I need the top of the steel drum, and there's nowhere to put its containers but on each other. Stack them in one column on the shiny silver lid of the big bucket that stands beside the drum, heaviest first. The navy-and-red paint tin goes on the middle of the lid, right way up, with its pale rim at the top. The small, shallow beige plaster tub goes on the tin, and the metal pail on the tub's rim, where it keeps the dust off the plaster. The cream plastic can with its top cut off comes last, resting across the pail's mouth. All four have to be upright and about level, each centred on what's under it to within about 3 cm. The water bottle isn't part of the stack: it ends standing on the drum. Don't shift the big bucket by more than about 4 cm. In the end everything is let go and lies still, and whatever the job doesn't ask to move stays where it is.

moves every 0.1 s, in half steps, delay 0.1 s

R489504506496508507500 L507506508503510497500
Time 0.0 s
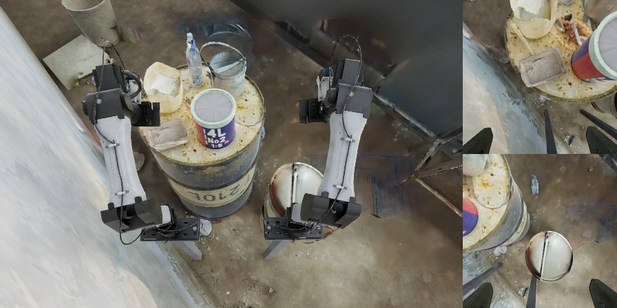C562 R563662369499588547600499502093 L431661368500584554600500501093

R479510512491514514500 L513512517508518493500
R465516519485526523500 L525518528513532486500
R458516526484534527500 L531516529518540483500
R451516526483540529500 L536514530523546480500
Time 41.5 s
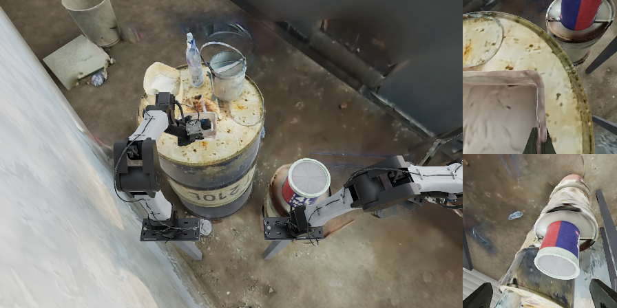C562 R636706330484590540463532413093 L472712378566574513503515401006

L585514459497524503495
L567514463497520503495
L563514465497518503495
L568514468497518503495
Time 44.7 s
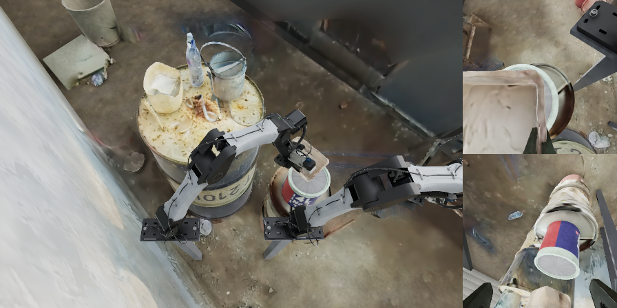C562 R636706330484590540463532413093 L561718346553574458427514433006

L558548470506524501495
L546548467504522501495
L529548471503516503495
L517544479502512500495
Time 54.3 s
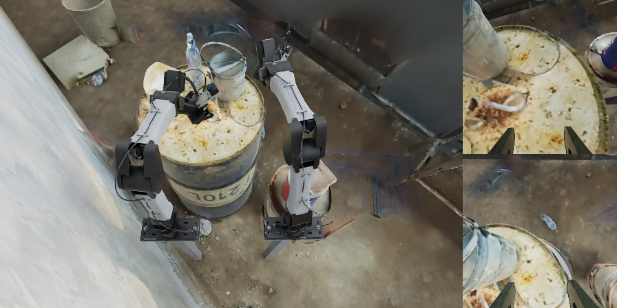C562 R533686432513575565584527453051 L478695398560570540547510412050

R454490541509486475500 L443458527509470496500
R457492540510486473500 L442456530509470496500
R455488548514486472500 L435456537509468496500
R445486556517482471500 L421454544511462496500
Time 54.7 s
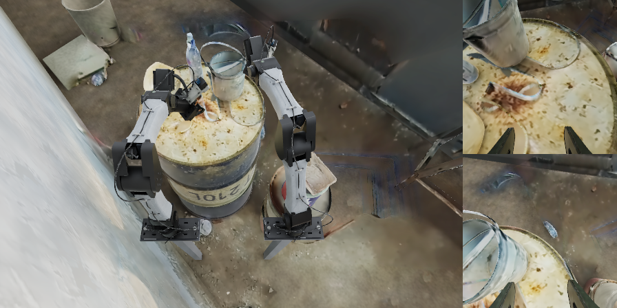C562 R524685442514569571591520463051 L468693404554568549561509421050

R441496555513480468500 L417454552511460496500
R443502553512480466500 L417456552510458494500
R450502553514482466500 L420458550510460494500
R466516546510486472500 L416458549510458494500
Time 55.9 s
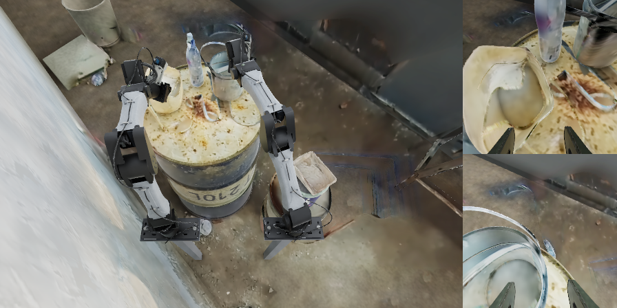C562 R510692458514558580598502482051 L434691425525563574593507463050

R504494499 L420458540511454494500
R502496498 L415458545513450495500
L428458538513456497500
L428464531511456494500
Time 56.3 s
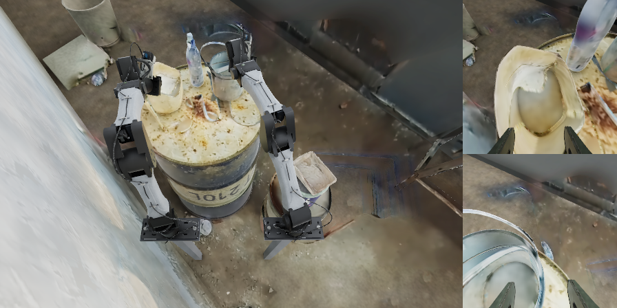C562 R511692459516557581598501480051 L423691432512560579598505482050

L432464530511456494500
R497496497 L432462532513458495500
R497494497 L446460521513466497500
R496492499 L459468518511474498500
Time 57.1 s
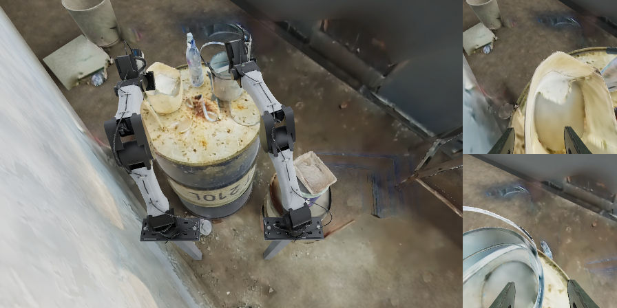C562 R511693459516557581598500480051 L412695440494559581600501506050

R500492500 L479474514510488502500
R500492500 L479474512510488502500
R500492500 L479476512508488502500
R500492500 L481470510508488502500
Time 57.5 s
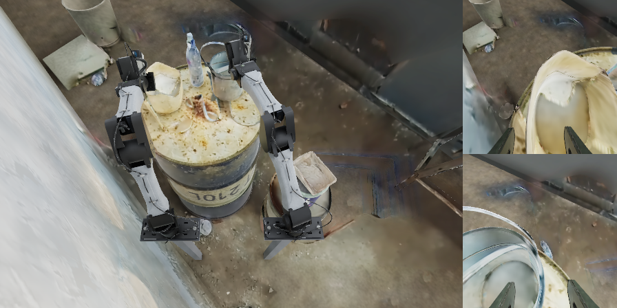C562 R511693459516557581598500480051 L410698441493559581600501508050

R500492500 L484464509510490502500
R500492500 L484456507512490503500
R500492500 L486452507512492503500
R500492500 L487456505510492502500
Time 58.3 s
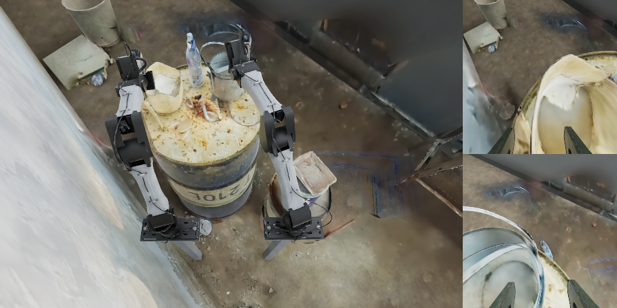C562 R511693459516557581598500480051 L409697443490558581599501512050

R500496500 L496474499
L498478498
L498482498
L498484498
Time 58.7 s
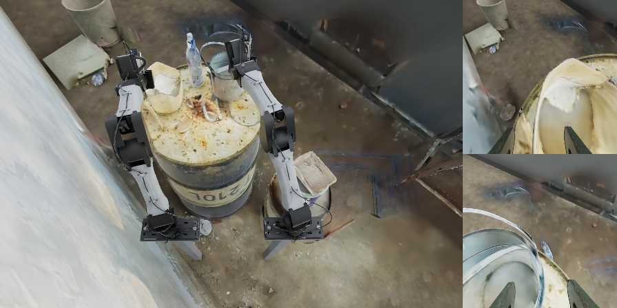C562 R511692458516557581598500480051 L408696443489556582599501513050

L500488498
L500492498
hold
hold
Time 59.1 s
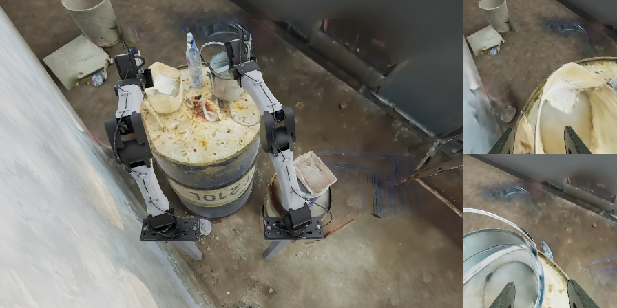C562 R511692458516557581598500480051 L408694443489555583599501513050

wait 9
R505512507498504500500
R508520512
R507526514498506500500
R509554514495506497500
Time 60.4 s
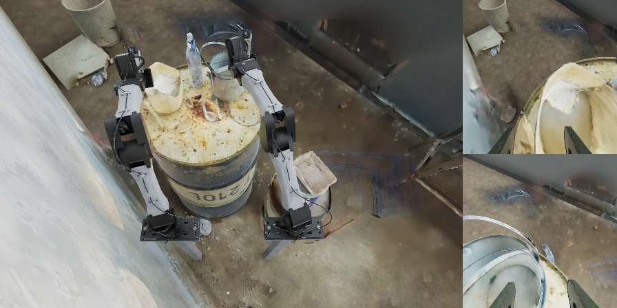C562 R510688459515555582598502481051 L408694443488555583599501513050

R509566516493506496500
R509578516491504496500
R508584518491504496500
R509580514489504495500
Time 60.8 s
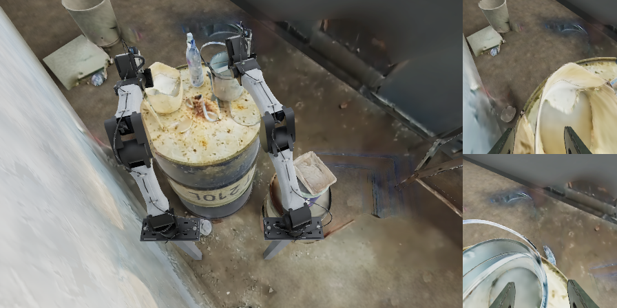C562 R510687460515553583598503481051 L408694443488555583599501513050

R512586513487504495500
R513588515487504495500
R513584515489504495500
R513578515489504495500
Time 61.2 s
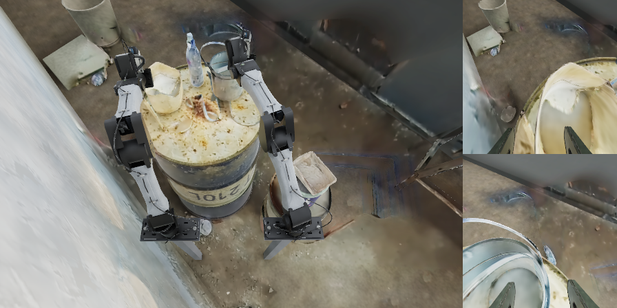C562 R510690461515553583598503480051 L408694443488555583599501513050

R512570511491504496500
R512570511489504495500
R512570509489504495500
R512570509489504495500
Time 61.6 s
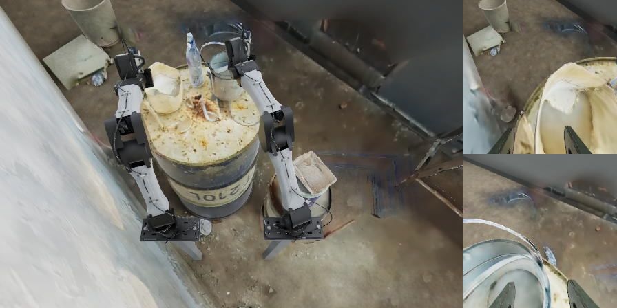C562 R510691462515553583598503480051 L408694443488555583599501513050

R511562506489504495500
R508540502493504496500
R504512499
R502494500
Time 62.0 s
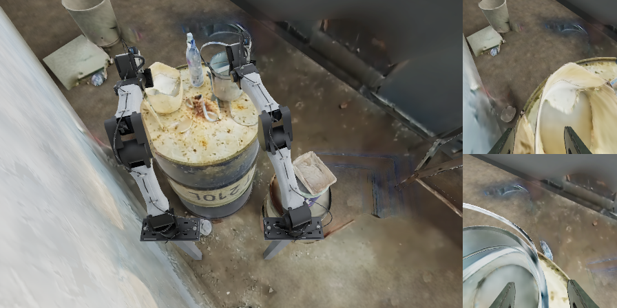C562 R511700463517557580598500479051 L408694443488555583599501513050

R502494500
R500496500
hold
hold
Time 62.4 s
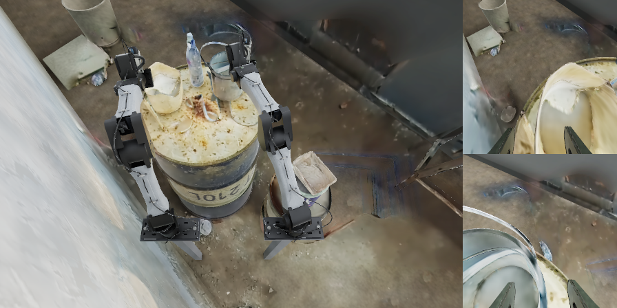C562 R512699463518557580598500478051 L408694443488555583599501513050

R498502500500498500460
R498502500500498500460
R498502498500498500471
R500504498498498500488
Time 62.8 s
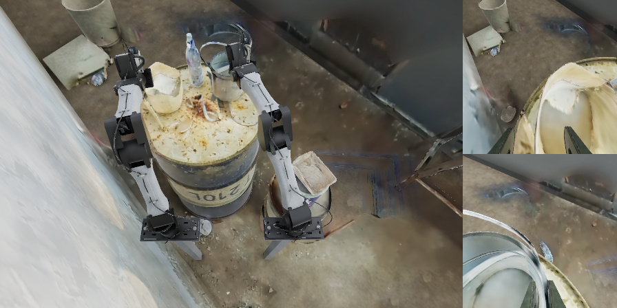C562 R511699463518556581598501478011 L408694443488555583599501513050

R501508496496498499491
R503506497496498499492
R503506497496498499492
R514492485
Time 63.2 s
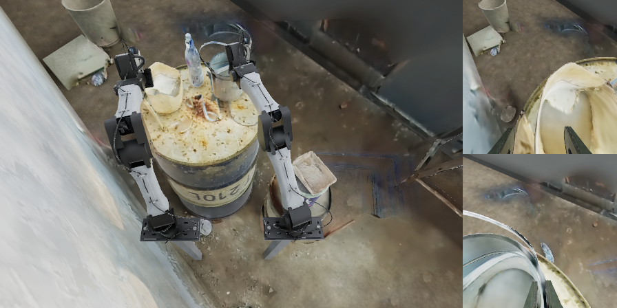C562 R511698463518556581598501478009 L408694443488555583599501513050

R525476471
R540456456
R550438449500500498495
R553414444504498499495
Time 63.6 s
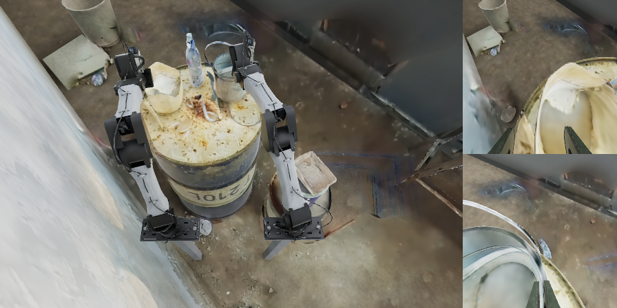C562 R514698459518558579598500478006 L408694443488555583599501513050

R553390444508498500495
R536392465514498503495
R517396487520498504495
R500404500521498507495
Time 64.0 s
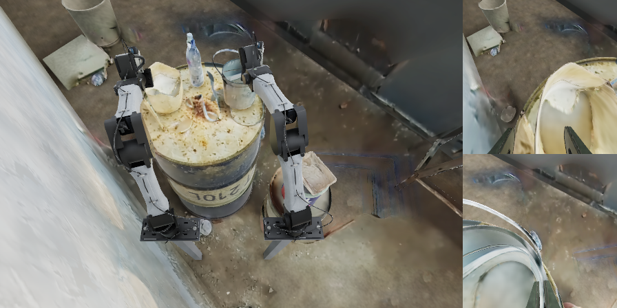C562 R524696450520564574597494478006 L408694443488555583599501513050

R491408502521498509495
R489406502523500509495
R491406504522500511495
R493408503523500509495
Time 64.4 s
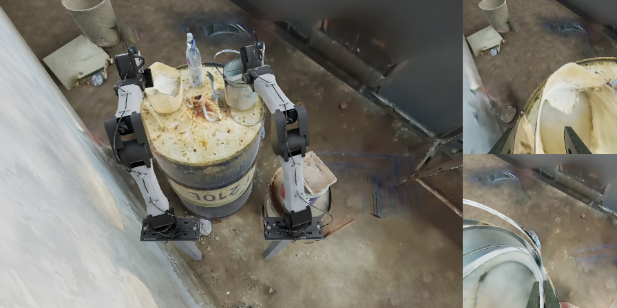C562 R525696449520564574598493479006 L408694443488555583599501513050

R493420505521500509495
R495444505515502507495
R497476503505502503495
R497502503
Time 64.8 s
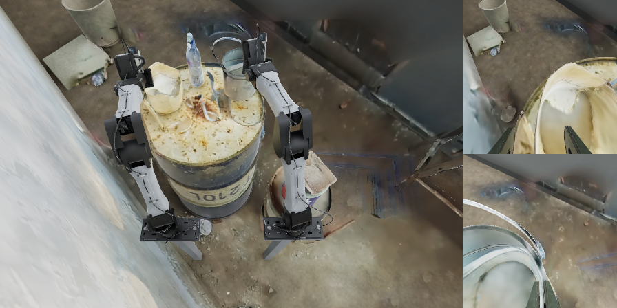C562 R524684450518557580598499479006 L408694443488555583599501513050

R498512502
R498514502
R498512502
R500512502
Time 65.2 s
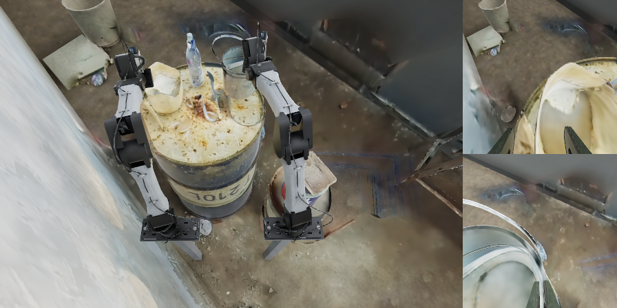C562 R524683450518556581598500478006 L408694443488555583599501513050

R498512502
R498514502
R498514502
R500514502
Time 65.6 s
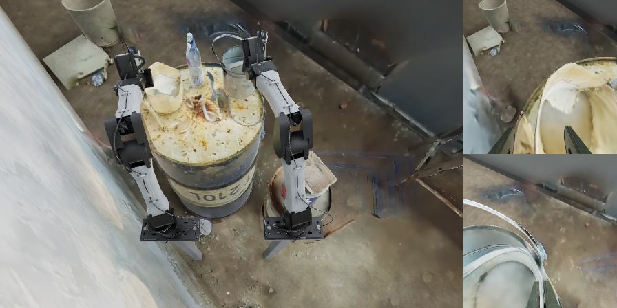C562 R524683450518556581598500478006 L408694443488555583599501513050

R500514502
R502514502
R502514502
R502508502
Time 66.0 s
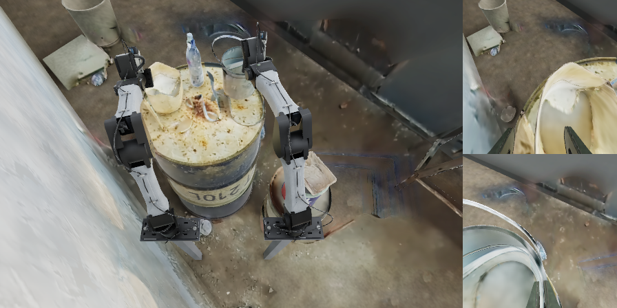C562 R524684450518557580598499478006 L408694443488555583599501513050

hold
hold
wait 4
R516496475500504500495
R533492450500510500495
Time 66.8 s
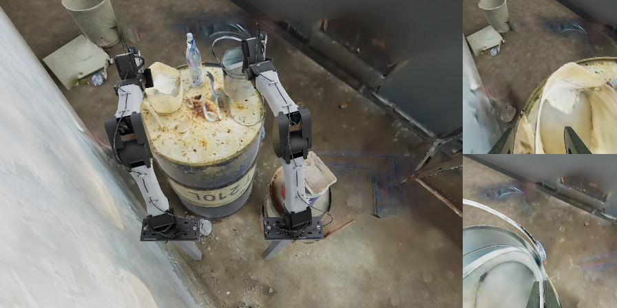C562 R524685450519557580598499478006 L408694443488555583599501513050

R547488426500514500495
R555462416503518503495
R554440420511518505495
R556434420513518505495
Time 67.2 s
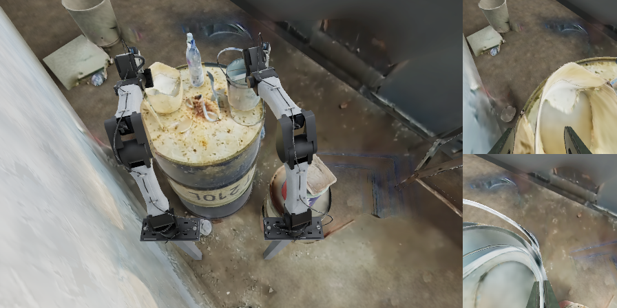C562 R529689440524561575596496473006 L408694443488555583599501513050

R559448417510520502495
R563464417506520501495
R566474414504520501495
R569478411504520501495
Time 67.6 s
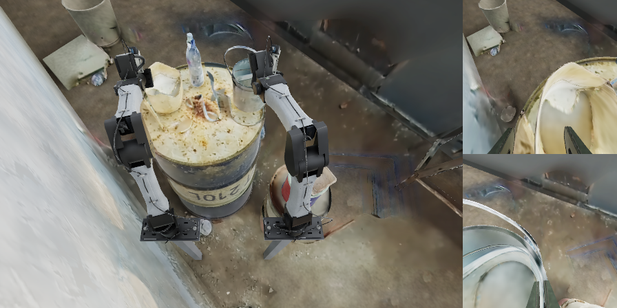C562 R535682429529559576594498466006 L408694443488555583599501513050

R569480411502520500495
R567480410502520500495
R566482412502520500495
R564486412502520500495
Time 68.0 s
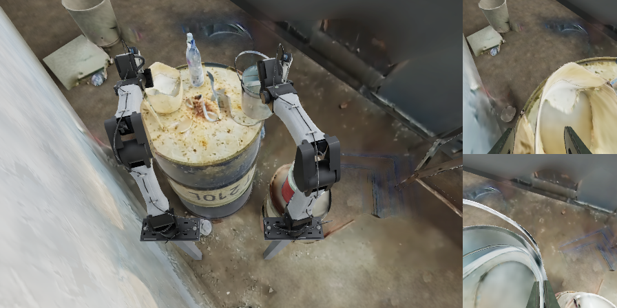C562 R544679416535559573591498459006 L408694443488555583599501513050

R564488412502520500495
R563492409502520500495
R563494409502520498495
R563496409502520498495
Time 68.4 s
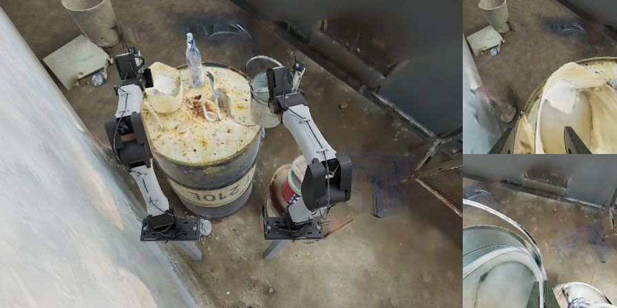C562 R552677404540559570587498451006 L408694443488555583599501513050

R563498409500520498495
R562500411500520500495
R560504413500520498495
R558506412500520498495
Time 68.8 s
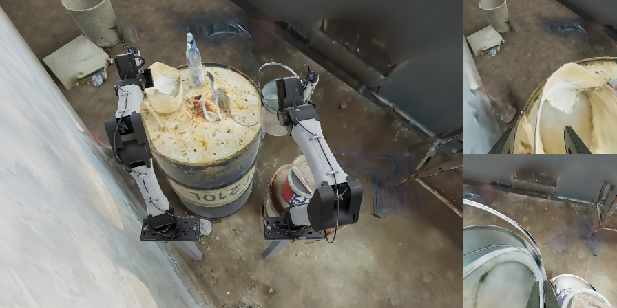C562 R560674391546558567583499444006 L408694443488555583599501513050

R556508410498520498495
R558510410498522498495
R556510412498522498495
R556512414498522498495
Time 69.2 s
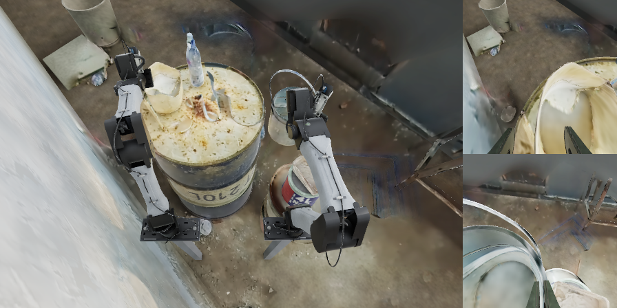C562 R568673378551558563578499438006 L408694443488555583599501513050

R554516413496520499495
R554520411496520499495
R552522413496520499495
R547526414496520499495
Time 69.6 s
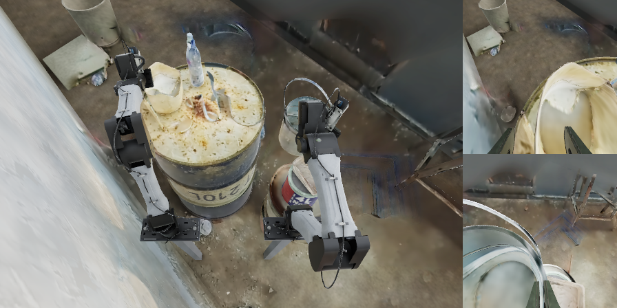C562 R576672364558558558571500430006 L408694443488555583599501513050

R545530416494520499495
R543534417492518498495
R537544422490518498495
R531552431490516500495
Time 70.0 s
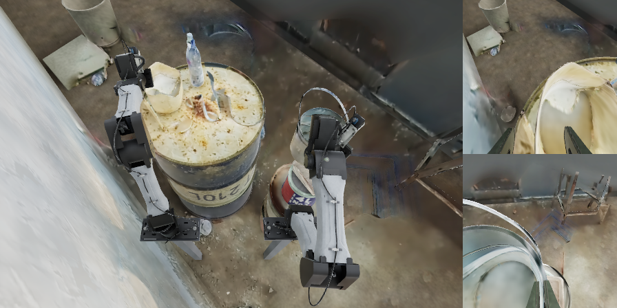C562 R583672352564557552562501422006 L408694443488555583599501513050

R525556442488512499495
R520552453488510499495
R510554473487504501495
R503556486489500502495
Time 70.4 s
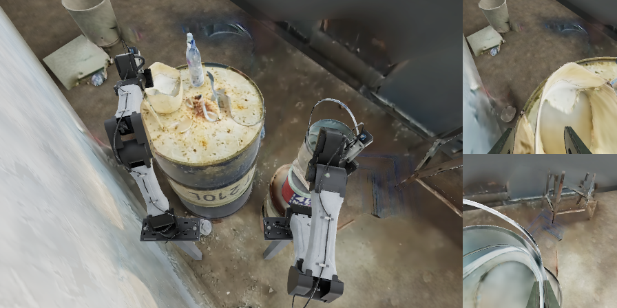C562 R589676342570556545554501416006 L408694443488555583599501513050

R499554496489498502495
R500548498492498500495
R502542498494498501495
R500540498
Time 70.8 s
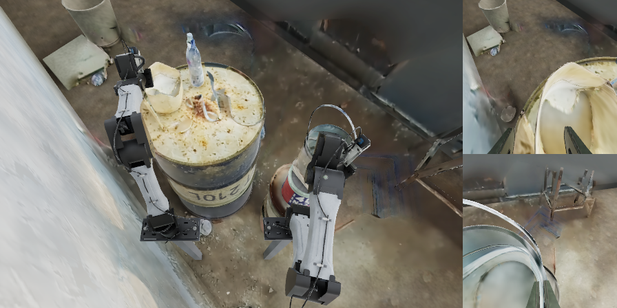C562 R589681341569557543553499415006 L408694443488555583599501513050

R501542496494498501495
R500542498494498501495
R501536496494498501495
R501530496494498501495
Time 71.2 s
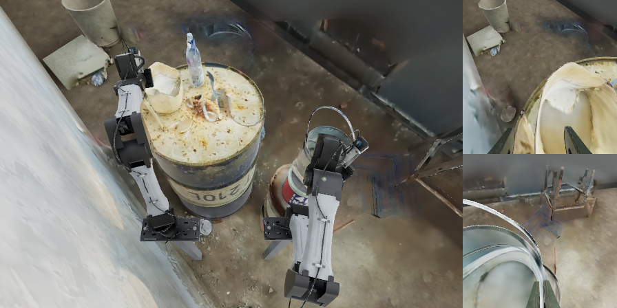C562 R589684341569557544554499416006 L408694443488555583599501513050

R501524496
R500524498
R500524498
R500524498
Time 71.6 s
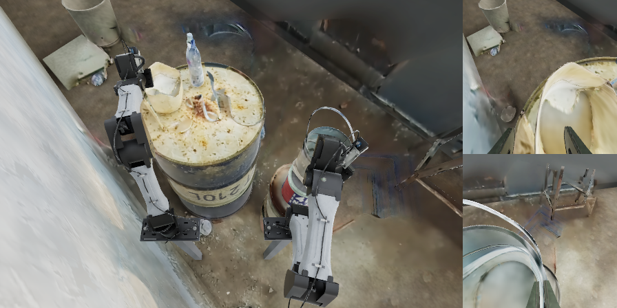C562 R589684341569558544554499416006 L408694443488555583599501513050

R501520496
R500512498
R500504500
hold
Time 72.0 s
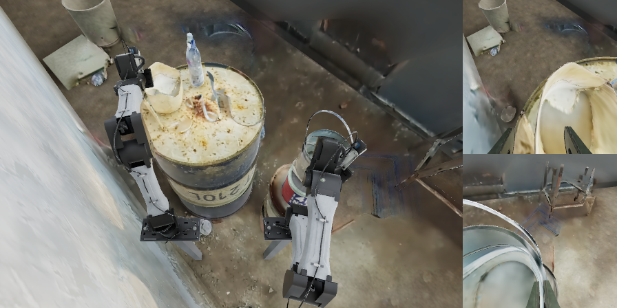C562 R589687340569559543554497416006 L408694443488555583599501513050

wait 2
R502508500
R506514501
R506512499
R503514497
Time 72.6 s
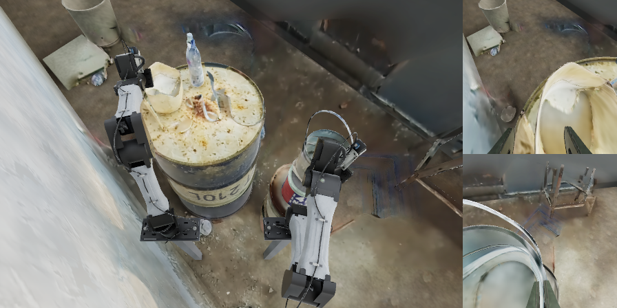C562 R589688341569558543554498416006 L408694443488555583599501513050

R498514498496498499495
R498512498
R498514500
R498518498
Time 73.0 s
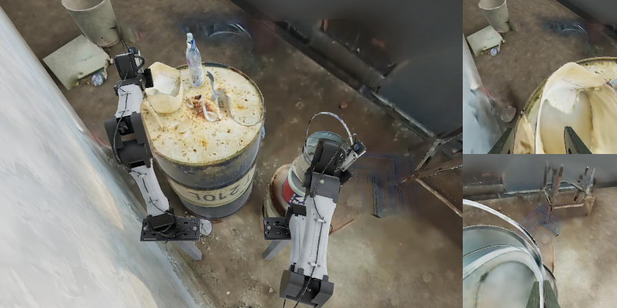C562 R590690340569558543554497416006 L408694443488555583599501513050

R500518498
R500518498494500501495
R500518498493500503495
R498518498493500503495
